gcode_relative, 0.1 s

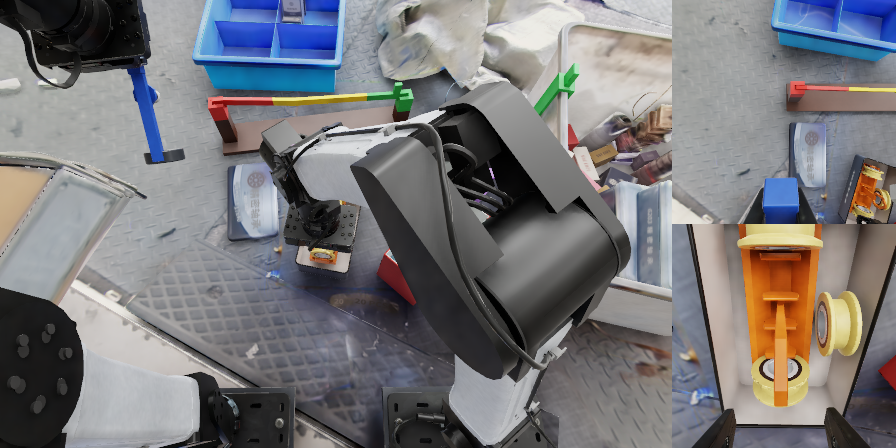R 268 26 78, -1 0 -100, -16 -99 0, 57. L 409 245 341, 49 6 -87, 13 -99 1, 16. Camera 56 4 659, 39 0 -92, -1 -100 0

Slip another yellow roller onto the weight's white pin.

T1 G91 G1 X-0.1 Y0.4 Z-2.4 A0.0 B0.0 C0.0 S55.8
T2 G91 G1 X0.0 Y0.0 Z0.0 A0.0 B0.0 C0.0 S0.0
